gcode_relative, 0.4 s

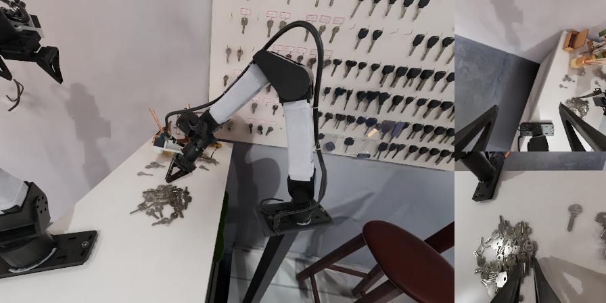R 185 57 33, -29 66 -69, 95 10 -30, 15. L 267 351 307, 45 0 -89, -1 -100 0, 92. Camera -261 11 415, 81 -25 -52, -23 -97 11

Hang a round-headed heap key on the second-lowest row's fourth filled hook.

T1 G91 G1 X-2.7 Y-0.6 Z-9.2 A0.2 B-0.1 C0.0 S14.6
